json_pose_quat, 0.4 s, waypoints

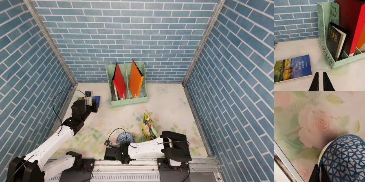R 89 38 59, 44 22 -87, 83 -46 30, 6. L 358 224 226, 92 -13 -36, -14 -99 0, 9. Camera -119 -56 899, 64 -2 -77, -1 -100 2
{"right": {"position": [0.089, 0.038, 0.059], "rotation": [0.025, 0.818, 0.517, 0.251], "gripper": 0.006}, "left": {"position": [0.358, 0.224, 0.226], "rotation": [0.041, 0.822, -0.058, 0.565], "gripper": 0.009}}

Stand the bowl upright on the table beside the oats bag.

{"right": {"position": [0.090, 0.038, 0.056], "rotation": [0.029, 0.817, 0.517, 0.255], "gripper": 0.000}, "left": {"rotation": [0.041, 0.822, -0.059, 0.565]}}
